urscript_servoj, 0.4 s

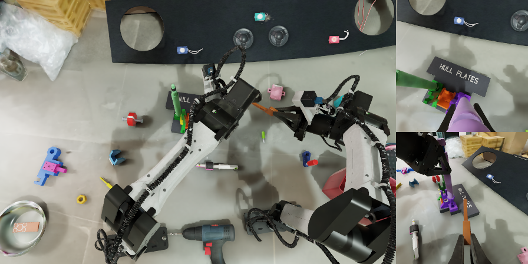R joints -35 85 63 -62 -70 -83, 304 -252 228, 57 75 -34, 79 -61 -2, 8. L joints -49 111 102 -52 -35 -45, 382 -60 218, 70 7 -71, 9 -100 0, 22. Camera 87 17 829, 30 -5 -95, -15 -99 0
servoj([-0.6176, 1.4808, 1.1005, -1.0888, -1.2204, -1.4437]) # right
rq_move(233) # right
servoj([-0.8474, 1.9345, 1.7870, -0.8999, -0.6033, -0.7777]) # left
rq_move(196) # left

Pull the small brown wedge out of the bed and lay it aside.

rq_move(255) # right
servoj([-0.8481, 1.9281, 1.7525, -0.8578, -0.5982, -0.7695]) # left
rq_move(255) # left
